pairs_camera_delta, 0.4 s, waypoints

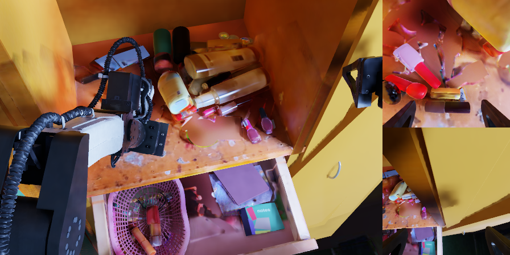R 280 -88 553, -17 -34 92, 98 -14 13, 94. L -109 18 814, 9 7 99, 98 18 -11, 82. Camera 705, 0 -57 -82

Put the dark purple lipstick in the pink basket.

R: position x=+0 y=+0 z=+0 rotation rx=+0.1 ry=+0.0 rz=+0.0 | L: position x=-2 y=+16 z=+8 rotation rx=-2.7 ry=-0.2 rz=-1.1 grip=+1
